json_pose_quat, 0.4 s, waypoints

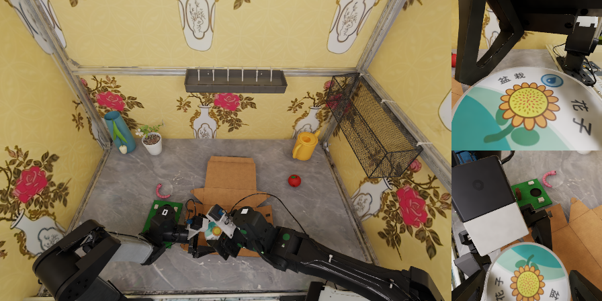R 187 -5 178, 39 68 -62, 86 -50 -1, 79. L 188 -1 120, -5 -99 -15, -100 5 0, 73. Camera -68 -16 845, 66 -2 -75, -2 -100 1
{"right": {"position": [0.187, -0.005, 0.178], "rotation": [0.221, -0.782, -0.447, -0.373], "gripper": 0.079}, "left": {"position": [0.188, -0.001, 0.120], "rotation": [0.472, 0.524, -0.548, 0.449], "gripper": 0.073}}

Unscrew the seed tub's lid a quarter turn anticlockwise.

{"right": {"position": [0.173, -0.007, 0.174], "rotation": [0.283, -0.665, -0.613, -0.319], "gripper": 0.038}, "left": {"position": [0.185, -0.002, 0.123], "rotation": [0.475, 0.516, -0.553, 0.449], "gripper": 0.032}}
